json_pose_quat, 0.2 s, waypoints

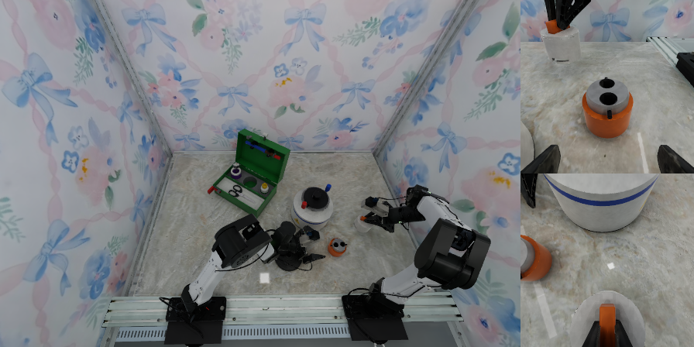R 289 -347 109, 26 54 -80, 92 -39 3, 12. L 205 -154 50, 0 -97 -24, -100 0 0, 83. Camera -94 95 902, 61 -2 -79, -1 -100 1
{"right": {"position": [0.289, -0.347, 0.109], "rotation": [0.162, -0.788, -0.528, -0.273], "gripper": 0.012}, "left": {"position": [0.205, -0.154, 0.050], "rotation": [0.435, 0.557, -0.557, 0.436], "gripper": 0.083}}

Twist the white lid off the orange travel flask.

{"right": {"position": [0.287, -0.349, 0.080], "rotation": [0.170, -0.795, -0.514, -0.273], "gripper": 0.000}, "left": {"rotation": [0.434, 0.559, -0.557, 0.436]}}
